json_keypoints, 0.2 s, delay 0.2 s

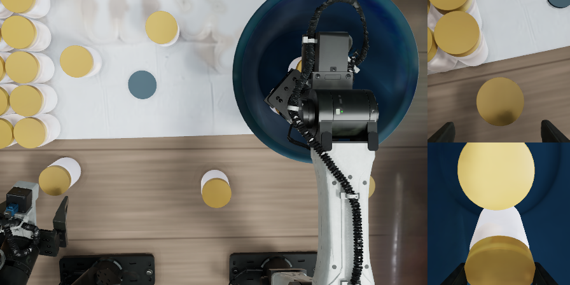R 369 -179 127, -3 2 -100, -65 -76 1, 54. L 198 262 128, 56 -9 -83, -18 -98 -2, 74. Camera 431 -17 855, -18 -3 -98, 0 -100 3
{"right": {"points": [373.1, -180.7, 247.2, 393.5, -150.7, 126.9, 344.9, -206.9, 127.6]}, "left": {"points": [131.7, 271.8, 227.3, 190.0, 215.2, 127.2, 206.7, 307.8, 128.8]}}

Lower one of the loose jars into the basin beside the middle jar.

{"right": {"points": [378.1, -182.9, 229.5, 395.9, -157.4, 109.5, 356.0, -205.0, 109.5]}, "left": {"points": [131.6, 271.7, 227.0, 189.9, 215.2, 127.0, 206.6, 307.7, 128.7]}}
